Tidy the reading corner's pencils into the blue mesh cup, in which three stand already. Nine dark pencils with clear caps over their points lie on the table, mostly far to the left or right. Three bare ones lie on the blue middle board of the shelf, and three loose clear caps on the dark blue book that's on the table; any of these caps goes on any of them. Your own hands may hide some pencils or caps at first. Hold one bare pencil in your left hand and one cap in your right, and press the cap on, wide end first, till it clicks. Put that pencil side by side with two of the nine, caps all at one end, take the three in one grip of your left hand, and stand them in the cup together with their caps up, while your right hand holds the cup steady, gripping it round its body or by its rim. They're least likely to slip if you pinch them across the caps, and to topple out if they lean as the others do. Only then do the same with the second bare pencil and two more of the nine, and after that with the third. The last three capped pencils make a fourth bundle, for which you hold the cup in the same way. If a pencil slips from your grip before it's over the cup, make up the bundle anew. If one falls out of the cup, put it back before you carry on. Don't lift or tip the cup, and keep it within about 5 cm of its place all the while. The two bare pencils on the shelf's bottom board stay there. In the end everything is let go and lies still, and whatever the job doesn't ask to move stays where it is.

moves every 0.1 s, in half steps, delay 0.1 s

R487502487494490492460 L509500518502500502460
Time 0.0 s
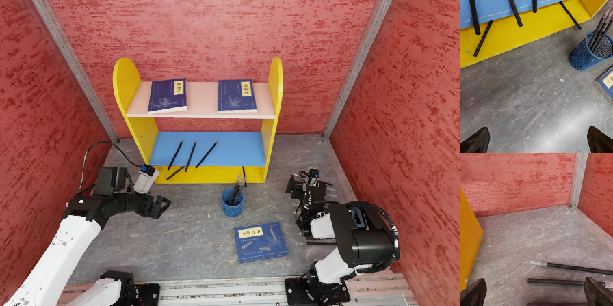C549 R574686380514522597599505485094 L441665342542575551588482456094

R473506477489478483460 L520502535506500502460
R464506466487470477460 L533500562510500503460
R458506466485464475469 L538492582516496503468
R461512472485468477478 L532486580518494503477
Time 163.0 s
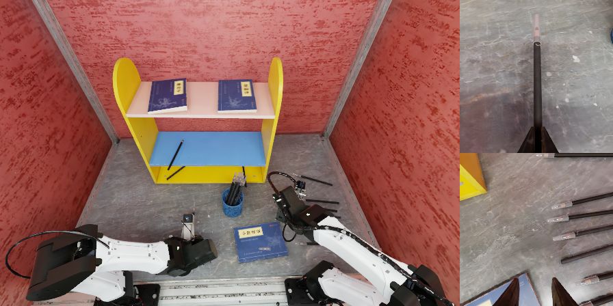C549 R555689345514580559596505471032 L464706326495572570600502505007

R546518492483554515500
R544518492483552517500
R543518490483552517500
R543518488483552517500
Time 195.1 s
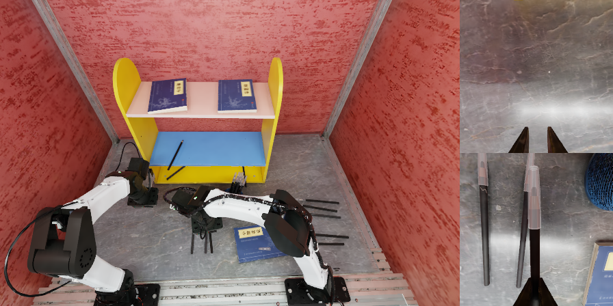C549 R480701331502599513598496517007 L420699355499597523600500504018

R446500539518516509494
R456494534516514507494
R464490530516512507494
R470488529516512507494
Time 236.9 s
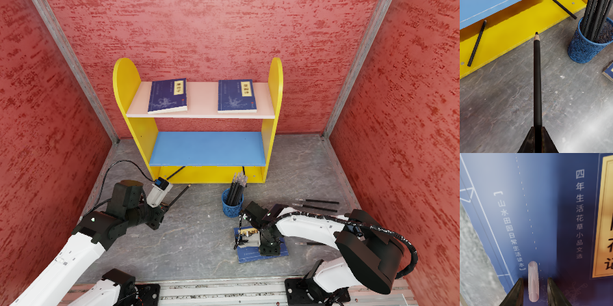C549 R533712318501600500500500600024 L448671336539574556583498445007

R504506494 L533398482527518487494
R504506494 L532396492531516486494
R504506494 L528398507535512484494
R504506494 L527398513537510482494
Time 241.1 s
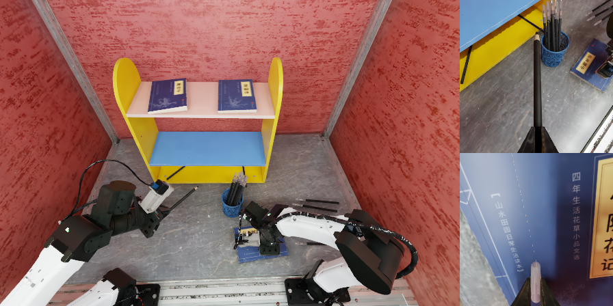C549 R532713318500600501500499600010 L454655326549568554574500432007

R492424506491530516491
R475418523491542526491
R468424528491548528491
R462430530487552527491
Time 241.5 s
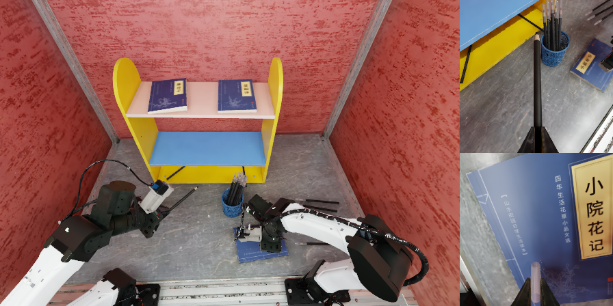C549 R532705318494600496511505599010 L454655326549569554574500432007

R456432532486552529491
R450428539486554531491
R448430541486554531491
R448430541486554531491
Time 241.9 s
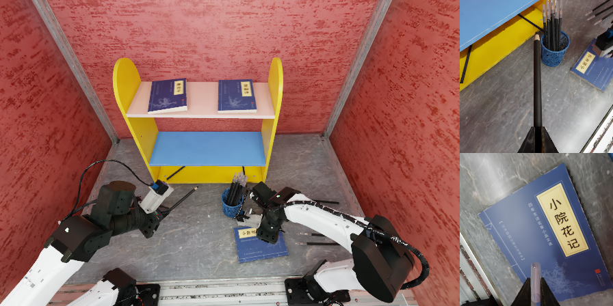C549 R527699322482598493530512595010 L454655326549569554574500432007

R448430541486554531491
R448428543486554531491
R445426547486556533491
R445424549486556533491
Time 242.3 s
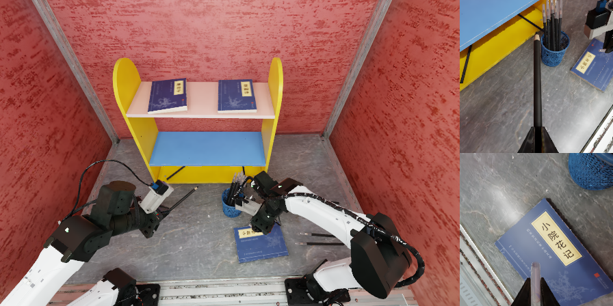C549 R520691328467594492551525582010 L454655326549569554574500432007

R443422553488556535491
R443422557490556536491
R443422559492556538491
R443422559492556538491
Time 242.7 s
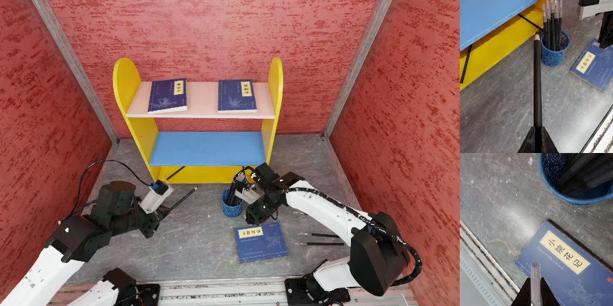C549 R514685332455589495566537565010 L454656326549569553574500432007

R443420561492556538491
R445416563494558540491
R445414565496558540491
R447414563498558540491
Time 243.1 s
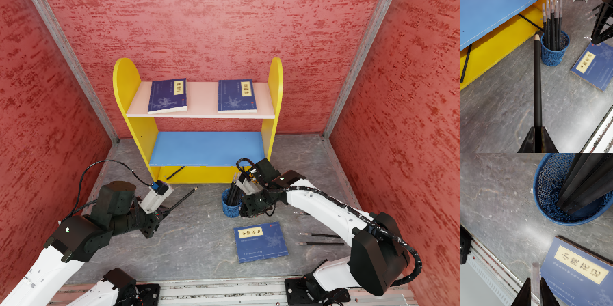C549 R509681337445584501576549543010 L454656326549569553574500432007

R449410561498556542491
R442402567502552542491
R438396569502548540491
R430390578504550538491
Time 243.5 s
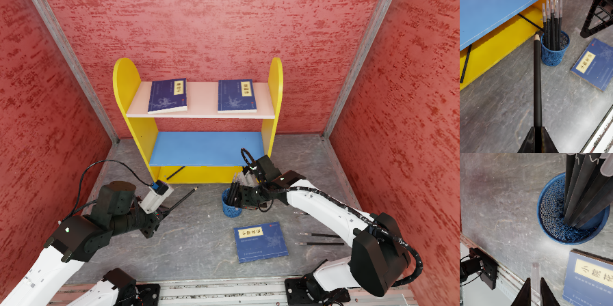C549 R504677343439578510578559521010 L454656326549569553574500432007

R425386590504552538491
R427394594504556538491
R435404591502558540491
R440408581504560540491
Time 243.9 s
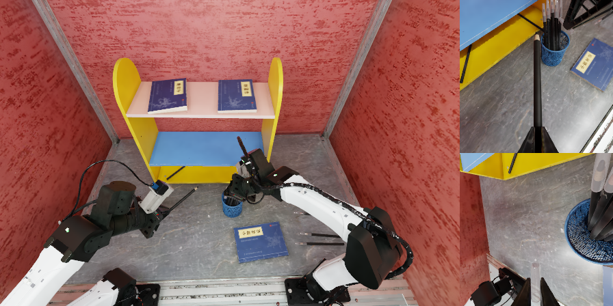C549 R494669351433571521573569499010 L454656326549569553574500432007

R442406573504560540491
R455408562510548535491
R457408552510548537491
R462410544512546537491
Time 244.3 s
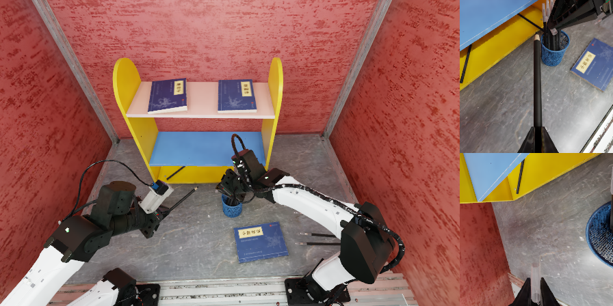C549 R487668355433567531564574480010 L454656326549569553574500432007

R462414538512544535491
R470422533512538533491
R480430529511536529491
R483434525511532527491
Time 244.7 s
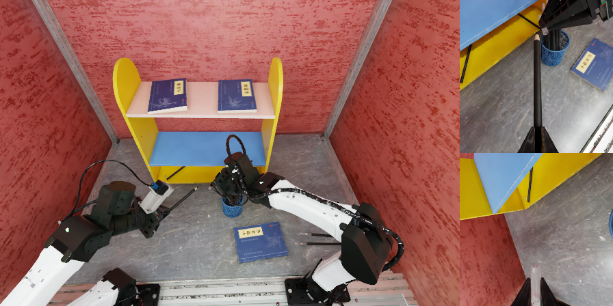C549 R482664355433562541555578470010 L454656326549569553574500432007

R483434521511530527491
R483432519513530527491
R487434521513528525491
R493432524515524523491
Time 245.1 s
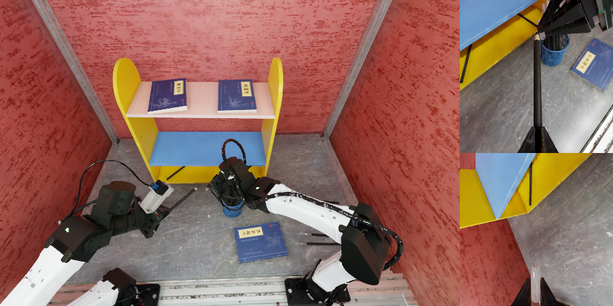C549 R480665354435561545550579464010 L454656326549569553574500432007

R497430528515518523491
R498430530515516521491
R497430528515512521491
R497430528517512519491
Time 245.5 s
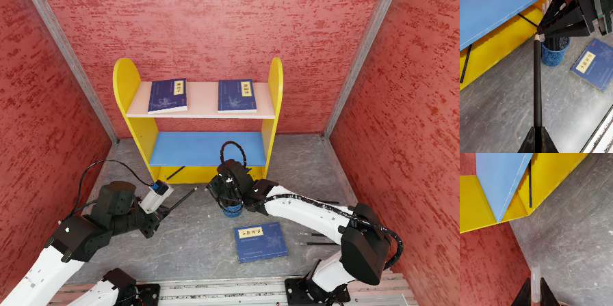C549 R479665354437561548547579461010 L454656326549569553574500432007

R495432524515510519491
R495440518513506515491
R495454512509504511491
R496470508506500506491
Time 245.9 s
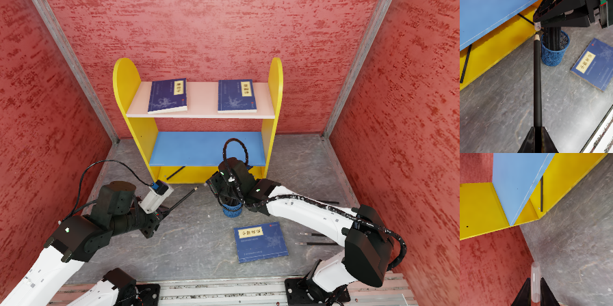C549 R479660356436555553541583463010 L454656326549569553574500432007

R496486502
hold
hold
R500504498
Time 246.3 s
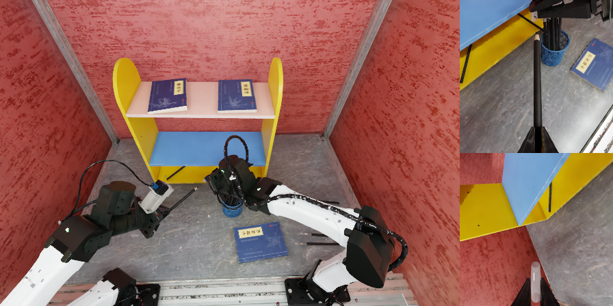C549 R479656357434551555538586465010 L454656326549569553574500432007

R500504498
R500504498
R500504498
R500504498
R500506498
R500506498
R500506498
R502506498
R502506498
R498504494
R497502490
R493500486
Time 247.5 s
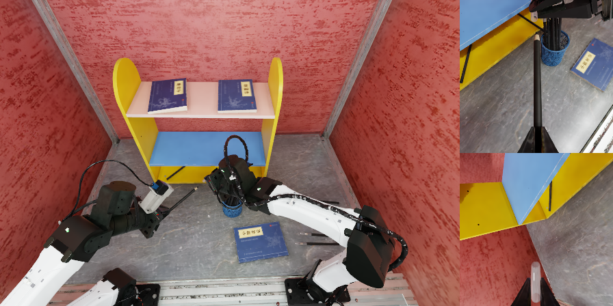C549 R478656357434552555538586465010 L454656326549569553574500432007

R493498484
R489498483
R491500486
R493500490
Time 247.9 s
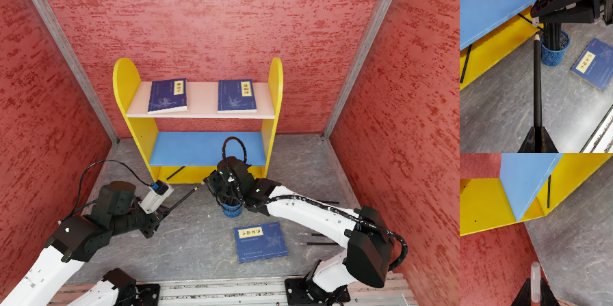C549 R477657355433552553539585465010 L454656326549569553574500432007

R493502490500506502491
R491500488500506502491
R489498487500506502491
R491498489500506502491
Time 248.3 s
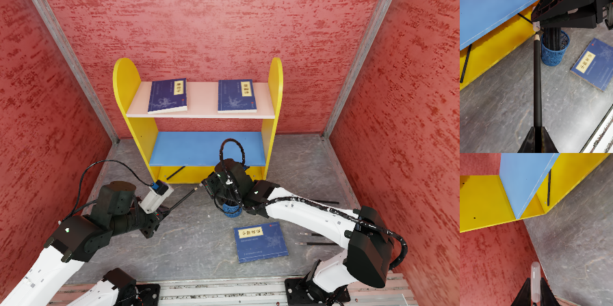C549 R476656353434552553540585466010 L454656326549569553574500432007

R492498492
R494498496 L502496502
R496498498 L502496502
R496498498 L502496502
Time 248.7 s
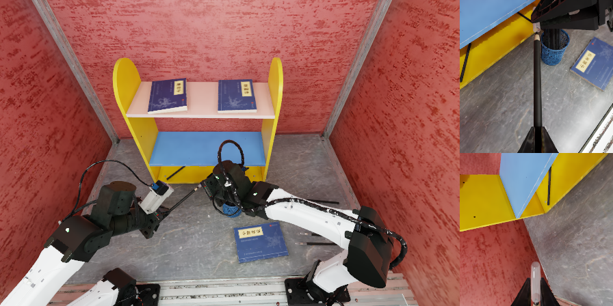C549 R475656352434552554539585466010 L454656326549569553574500432007

R496498498 L502496502
R496498498 L502496502
R496498498
hold
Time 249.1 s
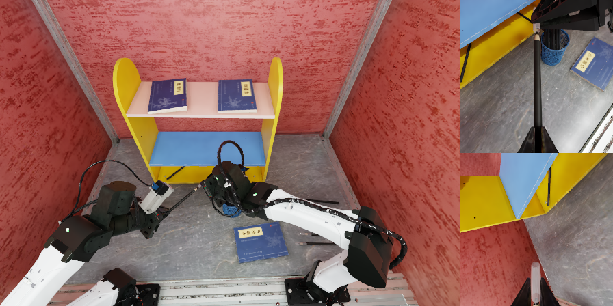C549 R475656352434552554539585465010 L454656326549569553574500432007

hold
hold
hold
hold
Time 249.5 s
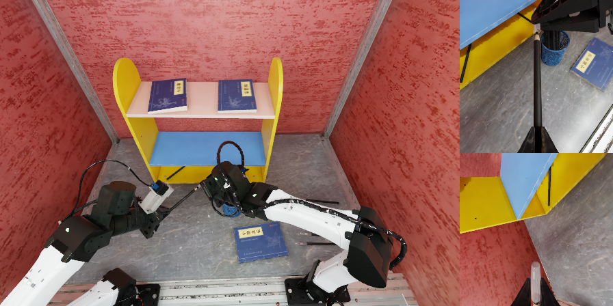C549 R475656352435552555538585465010 L454656326549569553574500432007

R489500487
R479502479
R479502479
R479504479
R479504479
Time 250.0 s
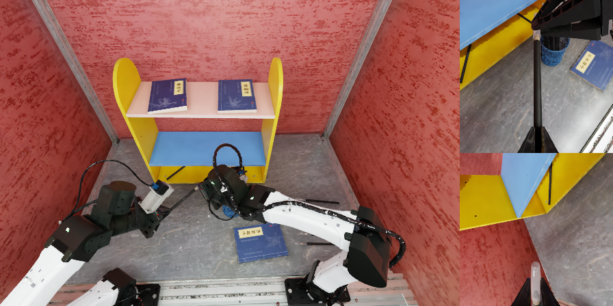C549 R473656349435552556539586466010 L454656326549569553574500432007

R481502481
R481502481
R479502479496494502491
R479502477496494504491
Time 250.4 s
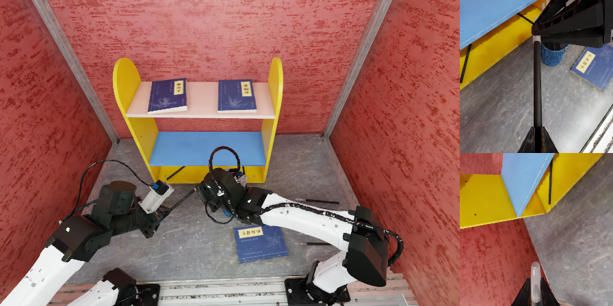C549 R472656348437551558539586466010 L454656326549569553574500432007

R479502477496496504491
R479502479496496504491
R481502481496494504491
R485502485494494504491
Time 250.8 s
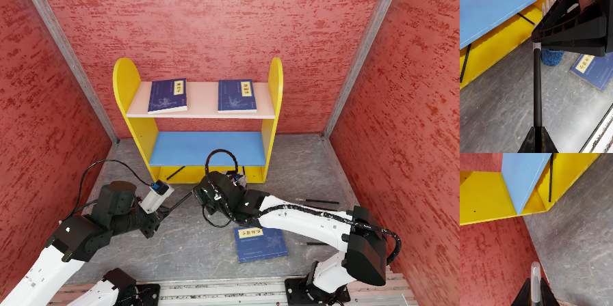C549 R470656346437551558539586467010 L454656326549569553574499432007

R489502487496494504491
R489502489496494504491
R489502487496494502491
R489502489496494504491
R489502489496494502491
R489502489496494502491
R491502489496494502491
R491500489496496502491
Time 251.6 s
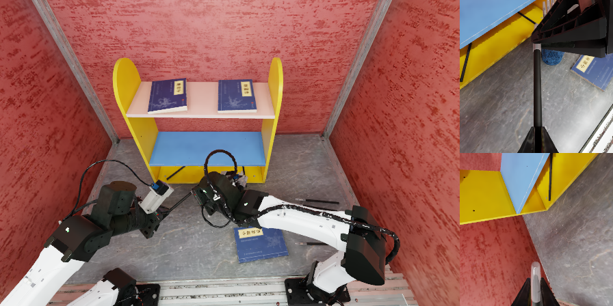C549 R470657346437551558539586466010 L453656326549569553574500433007

R493498490
R492498492 L502496502
R492498492 L502496502
R492498492 L502496502
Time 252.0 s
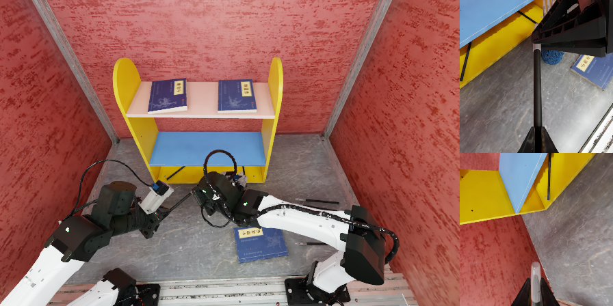C549 R469657346437552557539585465010 L453656326548570553574500433007

R492496494 L502496502
R494496494 L504496502
R494498494 L504496502
R494498494 L504496502
R494498494 L504496502
R494498494 L504496504
R494498496 L502496502
R494498496 L504496502
R494498496 L502496502
R496498496 L502496502
R496498496 L502496502
R496498496 L502498502
R496498496500496502523 L504496502
R496498496500496502523 L504496502
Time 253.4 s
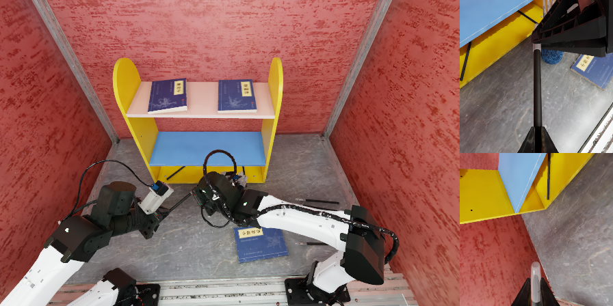C549 R469657345437552557539585465010 L453656326548570553574500433007

R498498500502498502518 L502498502
R532506540508518492500 L495514490494500504494
R545512558511526489500 L491522486490498507494
R543514552511526487500 L489524485490498507494
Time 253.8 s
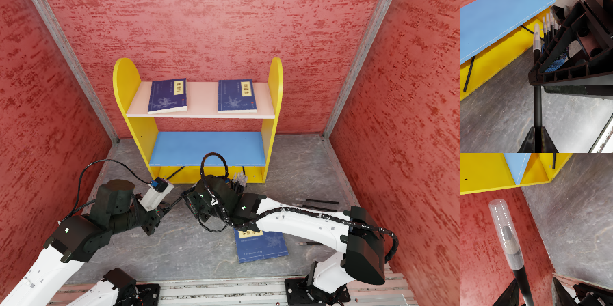C549 R463655338426550545537586466032 L455653328551564557573501432007

R536514540509522486500 L489524485490498507494
R529514528509518486500 L489520487490498507494
R525512521507514488500 L493516490492498506494
R521512517507512490500 L494510496
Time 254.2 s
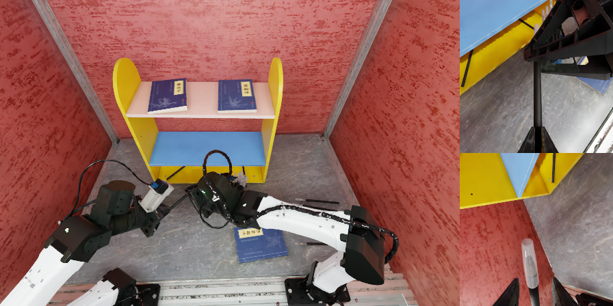C549 R465655342430550551537586465032 L454655327550567554573500432007

R515508513504508492500 L496504500
R510506507502506496500
R506506502
R502504498
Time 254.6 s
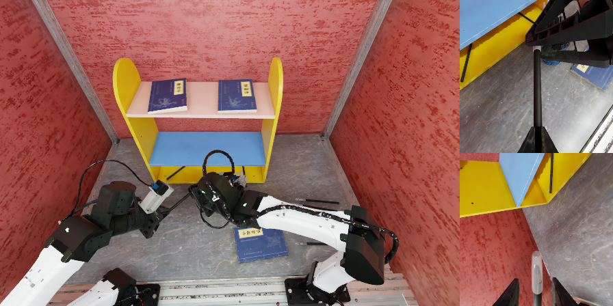C549 R468656344434551555538586466032 L453656326549569553574500433007

R500502498
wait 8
R504494492
R513490487
R525484485500494498500 L485498483502498500494
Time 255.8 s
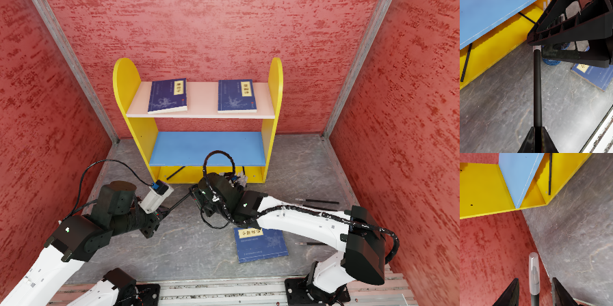C549 R468657344435552555538586466032 L453656326548569553574500433007

R533482488502492494500 L470498466502496500494
R554488495505480488500 L468522458500482500494
R574498502509472480500 L472550459498470500494
R558508501507474480500 L483562473492472504494
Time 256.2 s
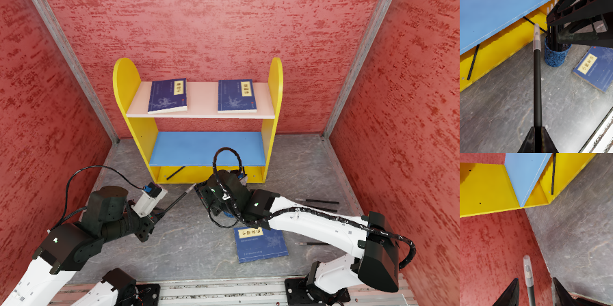C549 R475652343433550554539586468032 L451654322548565558576501435007

R542518492509470480500 L492582500490464505494
R533532488509464478500 L497586522494456506494
R539542488509462476500 L509596524498454504494
R548538496509462476500 L512592531502450502494
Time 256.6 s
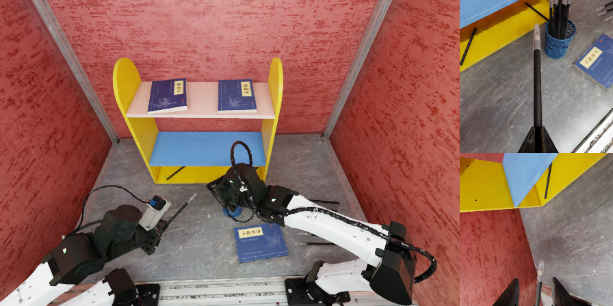C549 R484653345431554549549584477032 L453665319542569559582500442007

R546532492511460479500 L514586537506446498494
R547534488511458481500 L514584539508444496494
R529528485509466484500 L504556532508456496494
R527530485509466484500 L504554530510456495494
